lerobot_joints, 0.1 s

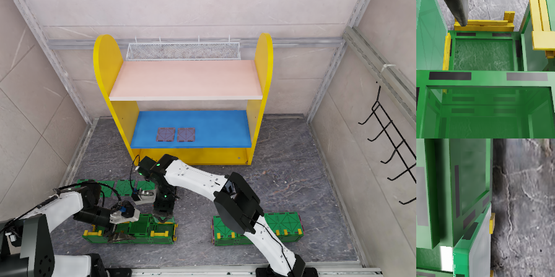R joints 57 134 117 -71 -16 -31, 211 111 75, -21 18 -96, 98 -1 -22, 73. L joints 10 79 32 -55 46 105, 160 206 78, -1 -75 -66, -100 2 0, 81. Camera -123 -52 888, 64 0 -77, -1 -100 -1
{"right_j1.pos": 57.2, "right_j2.pos": 134.3, "right_j3.pos": 116.6, "right_j4.pos": -70.9, "right_j5.pos": -16.3, "right_j6.pos": -30.7, "right_grip.pos": 79, "left_j1.pos": 9.7, "left_j2.pos": 78.9, "left_j3.pos": 32.3, "left_j4.pos": -55.2, "left_j5.pos": 46.1, "left_j6.pos": 105.0, "left_grip.pos": 87}

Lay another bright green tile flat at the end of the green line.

{"right_j1.pos": 57.4, "right_j2.pos": 134.3, "right_j3.pos": 116.4, "right_j4.pos": -71.3, "right_j5.pos": -16.2, "right_j6.pos": -30.6, "right_grip.pos": 79, "left_j1.pos": 9.8, "left_j2.pos": 78.8, "left_j3.pos": 32.4, "left_j4.pos": -55.3, "left_j5.pos": 46.8, "left_j6.pos": 104.8, "left_grip.pos": 73}
